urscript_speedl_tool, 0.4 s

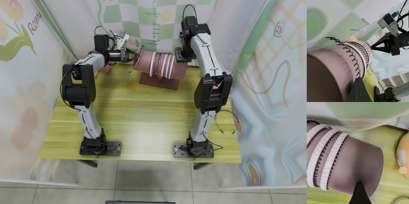R 161 676 586, -3 96 27, 99 -1 14, 0. L -69 676 618, 98 16 16, 22 -82 -54, 1. Camera 885, 1 89 46, 100 -2 0

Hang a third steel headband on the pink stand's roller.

speedl(in_tool([0.000, 0.001, 0.000, 0.00, 0.00, 0.00]), a=5) # right
rq_move(255) # right
speedl(in_tool([0.001, 0.003, -0.001, 0.00, 0.01, 0.00]), a=5) # left
rq_move(255) # left
